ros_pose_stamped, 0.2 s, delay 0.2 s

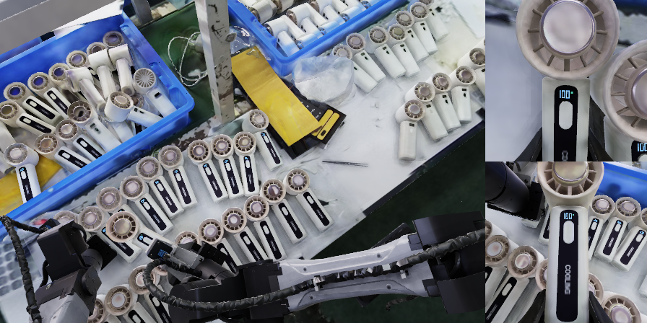R 262 86 122, 70 34 -63, 45 -89 1, 39. L 401 257 20, 47 11 -88, 22 -98 -1, 39. Camera 150 1 761, 30 -20 -93, -56 -83 -1
right_pose: {position: {x: 0.2620, y: 0.0864, z: 0.1222}, orientation: {x: -0.878, y: -0.212, z: -0.419, w: 0.095}}
right_gripper: {position: 0.0389}
left_pose: {position: {x: 0.4012, y: 0.2565, z: 0.0202}, orientation: {x: -0.963, y: -0.106, z: -0.246, w: 0.030}}
left_gripper: {position: 0.0390}

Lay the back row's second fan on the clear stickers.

right_pose: {position: {x: 0.2621, y: 0.0867, z: 0.1224}, orientation: {x: -0.877, y: -0.212, z: -0.420, w: 0.095}}
right_gripper: {position: 0.0241}
left_pose: {position: {x: 0.3947, y: 0.2942, z: 0.0648}, orientation: {x: -0.958, y: -0.146, z: -0.244, w: 0.040}}
left_gripper: {position: 0.0237}
